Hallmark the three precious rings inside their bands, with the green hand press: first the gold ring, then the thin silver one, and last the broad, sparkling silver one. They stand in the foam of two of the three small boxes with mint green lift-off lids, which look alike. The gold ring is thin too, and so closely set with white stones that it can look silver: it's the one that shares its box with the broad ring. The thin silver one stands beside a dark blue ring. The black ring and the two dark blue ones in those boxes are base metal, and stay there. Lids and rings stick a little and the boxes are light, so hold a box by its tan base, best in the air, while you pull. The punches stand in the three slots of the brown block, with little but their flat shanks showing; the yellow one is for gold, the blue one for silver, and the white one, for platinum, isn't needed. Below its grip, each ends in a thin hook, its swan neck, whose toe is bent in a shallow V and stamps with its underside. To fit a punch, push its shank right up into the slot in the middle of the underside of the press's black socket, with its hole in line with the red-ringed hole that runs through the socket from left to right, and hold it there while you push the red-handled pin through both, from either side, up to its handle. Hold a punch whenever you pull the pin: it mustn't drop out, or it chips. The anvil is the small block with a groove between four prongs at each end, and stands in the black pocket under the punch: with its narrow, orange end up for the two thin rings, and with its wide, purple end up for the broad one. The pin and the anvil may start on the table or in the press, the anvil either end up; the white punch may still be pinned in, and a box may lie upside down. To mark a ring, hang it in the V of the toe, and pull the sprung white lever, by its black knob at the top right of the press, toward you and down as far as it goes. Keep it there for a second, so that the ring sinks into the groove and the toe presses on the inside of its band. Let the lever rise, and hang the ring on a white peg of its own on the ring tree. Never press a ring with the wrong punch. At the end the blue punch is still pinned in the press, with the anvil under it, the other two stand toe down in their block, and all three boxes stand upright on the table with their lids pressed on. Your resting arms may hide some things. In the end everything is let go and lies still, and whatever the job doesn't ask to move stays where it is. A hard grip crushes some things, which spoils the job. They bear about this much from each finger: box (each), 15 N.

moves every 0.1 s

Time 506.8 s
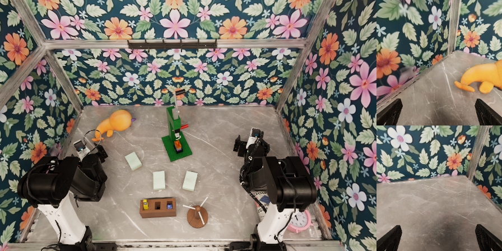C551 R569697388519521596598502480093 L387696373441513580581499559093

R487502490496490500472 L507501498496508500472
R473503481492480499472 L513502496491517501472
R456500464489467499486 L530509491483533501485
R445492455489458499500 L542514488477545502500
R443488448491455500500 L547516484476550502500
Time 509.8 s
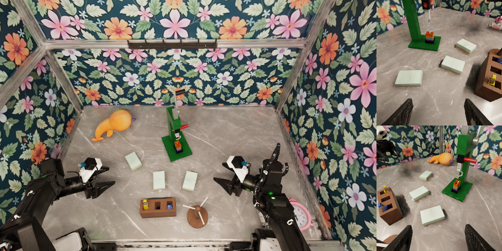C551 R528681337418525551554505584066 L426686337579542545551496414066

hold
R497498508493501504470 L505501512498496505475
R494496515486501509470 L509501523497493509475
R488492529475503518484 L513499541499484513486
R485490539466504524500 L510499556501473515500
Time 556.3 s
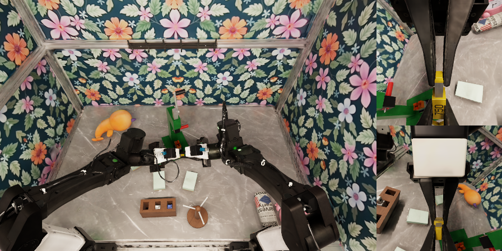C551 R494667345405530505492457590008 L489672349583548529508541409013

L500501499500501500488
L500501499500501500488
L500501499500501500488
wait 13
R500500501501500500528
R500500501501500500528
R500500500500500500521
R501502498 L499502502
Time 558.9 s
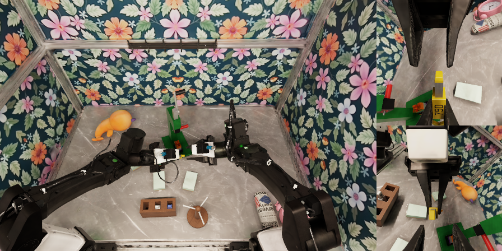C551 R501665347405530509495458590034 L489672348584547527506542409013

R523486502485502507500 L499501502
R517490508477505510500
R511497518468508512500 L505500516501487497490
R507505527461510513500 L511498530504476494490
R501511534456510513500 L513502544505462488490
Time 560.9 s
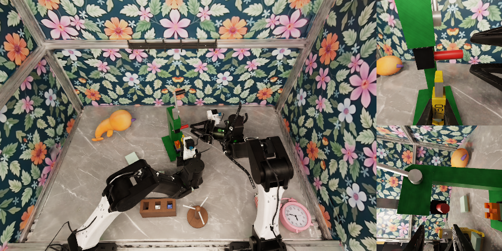C551 R503680389404503528505600506034 L494694379474500596596506526013

R500505513488505507500 L487512504504489492490
R500502509494504504500 L489508508503492494490
R500502505498503502500 L494507507502495497490
R500502504 L495508506500497500490
R500503504 L495509505499497501490
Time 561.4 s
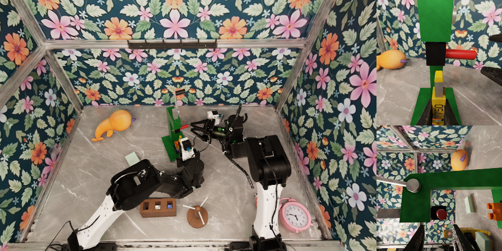C551 R504680391405501530501600497034 L493694379468498595595497532013

R500503503 L496508504499498502490
R499504503 L497508503499498502490
R499504502 L497508503498498502490
R499503501 L497508503498498503490
L498505502498499503490
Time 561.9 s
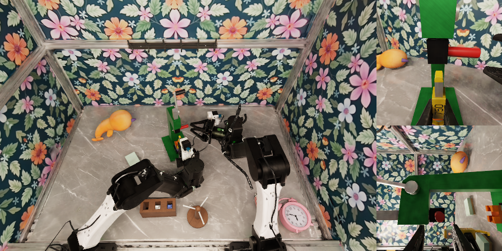C551 R503681392405501532500600498034 L492696380466499594594497534013

L499503501
L500502500
hold
hold
hold
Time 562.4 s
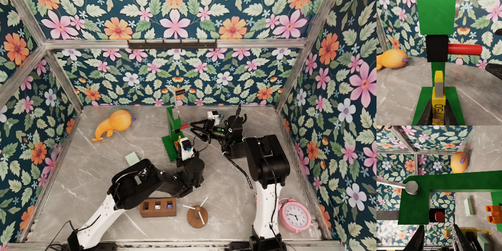C551 R503681392405501532500600498034 L492696380466499594594499534013

hold
hold
R493500503 L499501503
R485500505 L497502506
R479501507 L495502508
R478503506499499500500 L495503510
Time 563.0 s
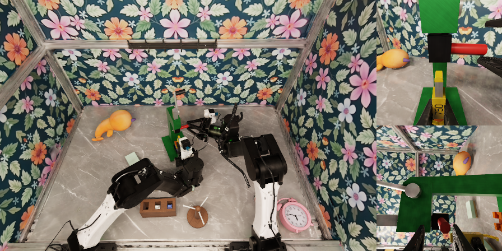C551 R499679393405500530500600501034 L490697382465499594594499535013

R487505505 L497501508
R495506504497501499500 L501501505
R501506503497502499500 L504499503
R501505502497501499500 L504499502
R501504501 L504499502
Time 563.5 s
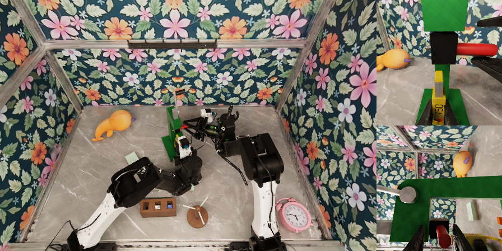C551 R496680394405500530500600500034 L489697383464499593593500536013

R501504501 L504500501
R501503501 L503500501
R501502500 L502499501
hold
hold
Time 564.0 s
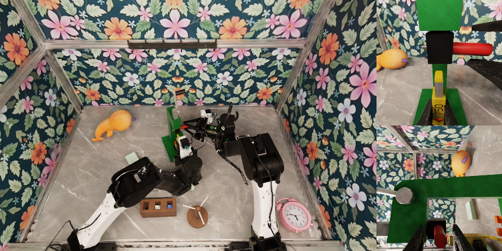C551 R496681394405501530501600498034 L490697383466499594594499534013

hold
R501500500500500500493
R501499500500500500493
R500500500500500500486
R500499500500500500486
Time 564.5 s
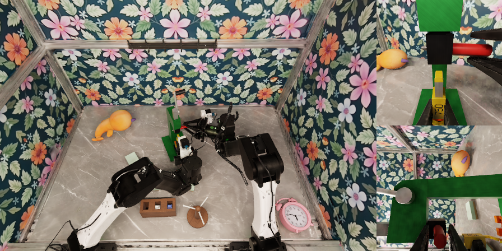C551 R496681394405501530501600498020 L490697383466499594594499534013

R500499500500500500486
R500499500500500500490
R500499500500500500492
R500500500500500500492
R500500500500500500495
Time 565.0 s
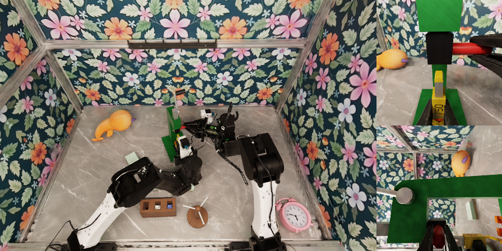C551 R496681394405501530501600498012 L490697383466499594594499534013

R500500500500500500495
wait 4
R505500502 L499500502
R509500504 L498500505
R512500505 L497500507
R514500505 L497501508
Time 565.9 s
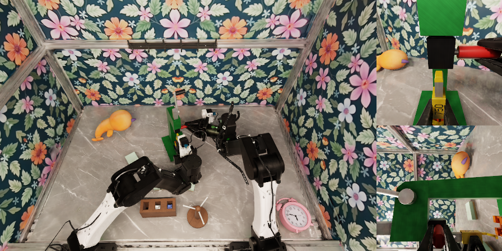C551 R498681395405501531501600498012 L489697384465499594594498535013

R511500504 L498503506
R508500503 L500503505
R506500503 L500504505
R507500503 L500505505
R506501503 L500505504
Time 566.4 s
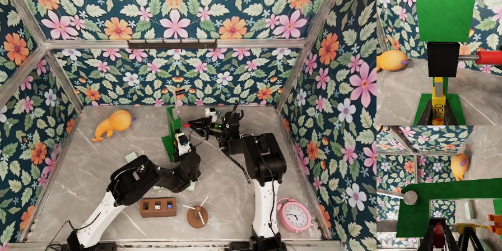C551 R501681396405501531501600498012 L488696386465499594593497535013

R504501502 L500505506
L500505507
L500505506
L500506504
L501506501
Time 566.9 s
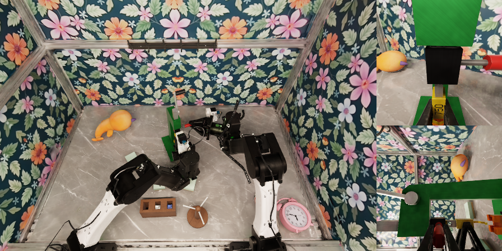C551 R502681397405501531501600498012 L488696388465499594593497535013

L501506500
L501506500
L501506500
L501506500
L501505500
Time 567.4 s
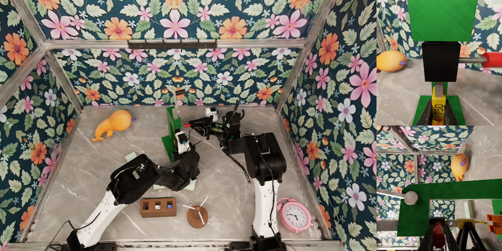C551 R502681397405501530501600498012 L488697388465499594594498535013

L500503500
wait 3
L500499499
L500497499501500499490
L500497499
L500497499
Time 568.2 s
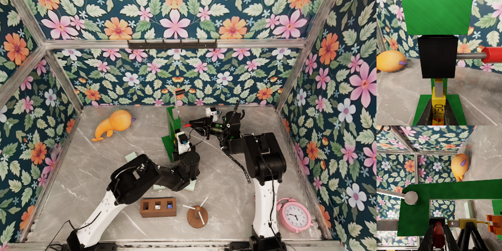C551 R502681397405501530500600499012 L488697388466499594594499534013

L500497499
L500497499
L500497499
L500498499
hold
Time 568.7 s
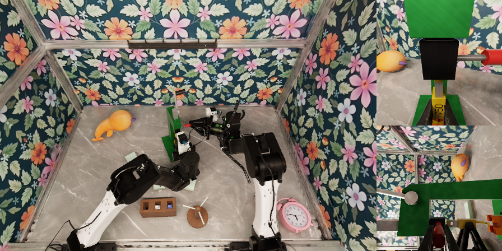C551 R502681397405501530500600499012 L488697388466499594594498534013

hold
L500497499
L500494499
L500489499
L500484499
L500479499
L500473500
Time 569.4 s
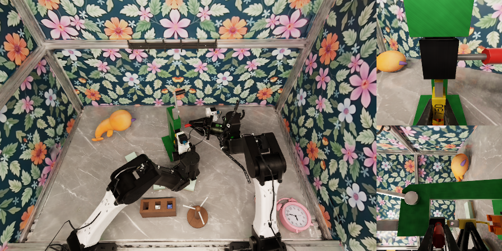C551 R502681397405501530500600499012 L488697388466499594594499534013

L501473500
L501477500
L500481500
L500482500
L500482500
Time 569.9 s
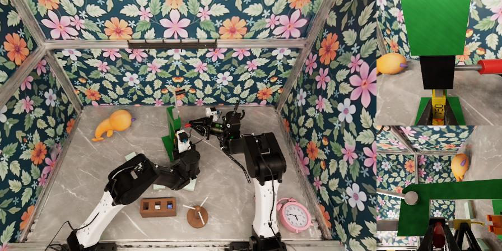C551 R502681397405501530500600499012 L488694388466499594594500534013

L500484500
L500490500
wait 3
R496500498
R492500496
R488500495
R487500495
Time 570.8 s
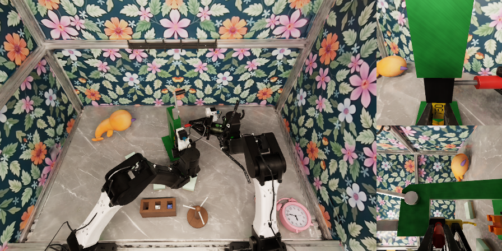C551 R502681397405501530500600499012 L488690388466499594594498534013

R483500493
R483500493
R488500495
R490500496
R490500496
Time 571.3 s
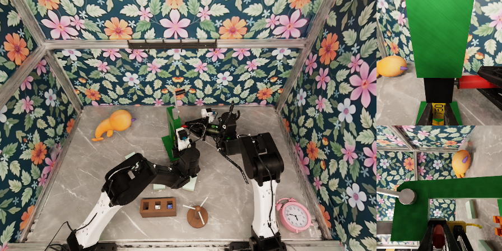C551 R497681395404501529500600499012 L488690388466499594594498534013

R490500496
R494500497
R499500499
hold
hold
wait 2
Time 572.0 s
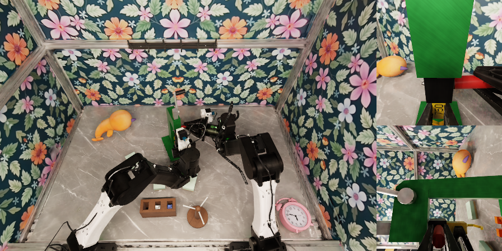C551 R496681395404500529500600499012 L488690388466499594594498534013

hold
hold
hold
hold
hold
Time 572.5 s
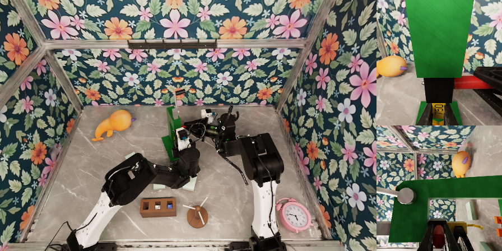C551 R496681394405501531500600499012 L488690388466499594594498534013

hold
hold
hold
R499500500501500500524 L500500500500500500528
R499500500501500500524 L500500500500500500528
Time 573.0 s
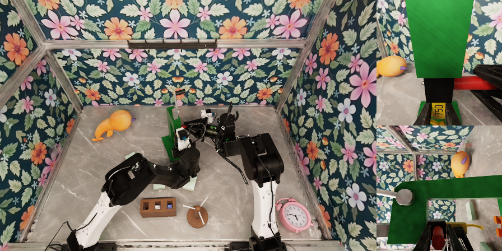C551 R496681395405501531501600498019 L488690388466499594594498534018

R499499499501499500516 L500500500500500500522
R500496499
R501495499503498501500
R501495499503498501500
R501495499503498501500
R501495500
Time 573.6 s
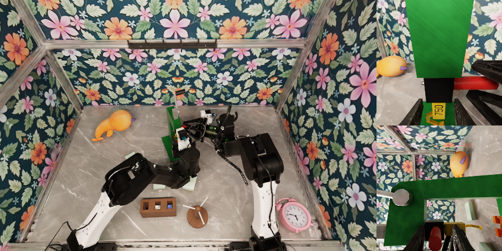C551 R496682394405502531501600497035 L488690388466499594594498534040

R512496496 L504501490
R523497493 L508501480
R529503491499500499500 L509503475499503500500
R530505489497501497500 L508504473499505500500
R520509485495502493500 L501507476496512500500
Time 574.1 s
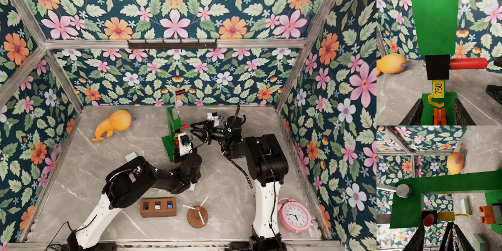C551 R505685393405504532502600495035 L490693382469500595595502531040

R511515480492502489500 L495508481494518499500
R505523474489503483500 L476512482488522499500
R502531470486504479500 L464515482483525499500
R501537466484505473500 L448511491481521498500
R499542462482504470500 L442507501480518496500
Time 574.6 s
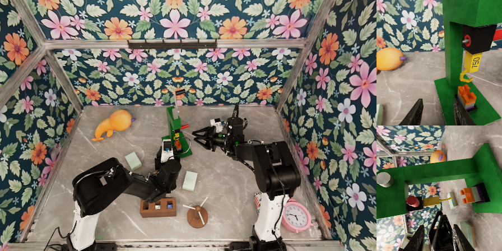C551 R506689384410526534522597486035 L473696375491517598599507508040

R500546459480503464500 L442500507483514493500
R502549455479502460500 L442497507484512492500
R504545454479501457500 L451497502488509493500
R507536455481499455500 L460498498491506495500
R512526455483497454500 L482505495493506497500
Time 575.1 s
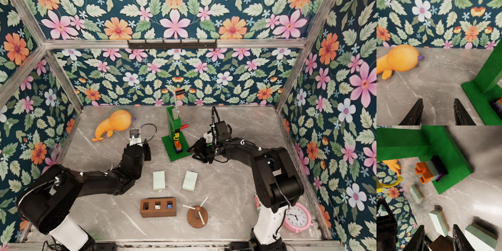C551 R501702370431568523561573469035 L448689379498529596600499502040

R516521454484496452500 L495510494494505499500
R520517453485496452500 L503511495495504500500
R522516452485496452500 L501509496497503500500
R520520453486496454500 L500506496
R518524454487496455500 L499505497
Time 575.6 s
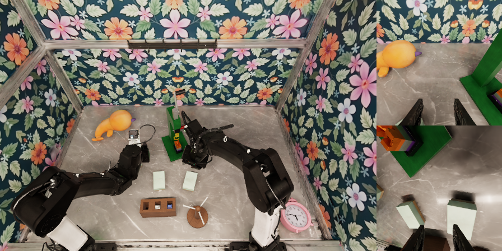C551 R498705356469595510591532473035 L448691378503533594600499498040

R516525460489497462500 L499503498
R514519467491498469500
R517511480494501478500
R517506489496503485500 L499498500
R517503493497503489500 L499498500
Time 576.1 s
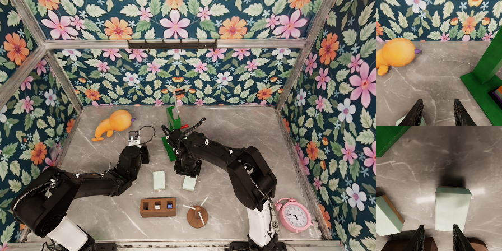C551 R497710348493600504597508477035 L448692377503534594600499497040

R515503493497503491500 L500498501
R513503493497502492500 L500497501
R512503494497502492500 L500497501
R510503494497502493500 L500498501
R507502495498501495500
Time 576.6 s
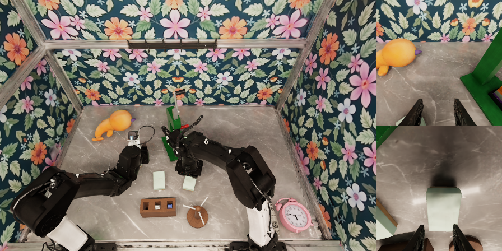C551 R500710348499600503597502474035 L448692378503533594600498497040

R505502496498500497500
R502500497
hold
hold
hold
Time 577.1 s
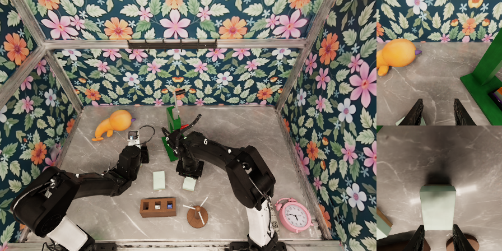C551 R501710347501600502597499474035 L448692378503533594600498497040

hold
R499500501500500501535
R499500501500500501535
R499500501500500501519
hold
